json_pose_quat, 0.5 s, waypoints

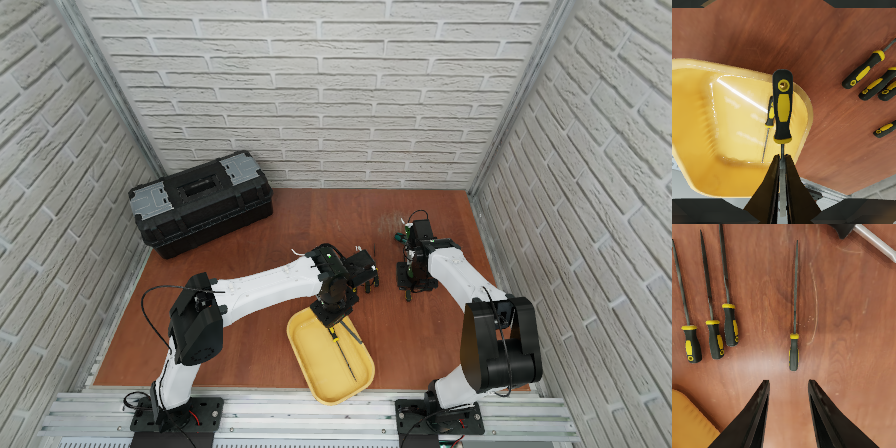R 312 -268 78, 21 1 -98, -2 -100 -1, 39. L 204 -67 104, -2 -10 -100, 64 -77 6, 7. Camera -112 -55 888, 62 -1 -79, 1 -100 1
{"right": {"position": [0.312, -0.268, 0.078], "rotation": [0.006, -0.994, 0.012, -0.105], "gripper": 0.039}, "left": {"position": [0.204, -0.067, 0.104], "rotation": [0.042, 0.940, 0.338, -0.024], "gripper": 0.007}}

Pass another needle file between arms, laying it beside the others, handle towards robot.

{"right": {"position": [0.287, -0.185, 0.113], "rotation": [0.040, -0.965, 0.067, -0.251], "gripper": 0.040}, "left": {"position": [0.275, -0.011, 0.172], "rotation": [0.130, 0.771, 0.539, -0.312], "gripper": 0.000}}
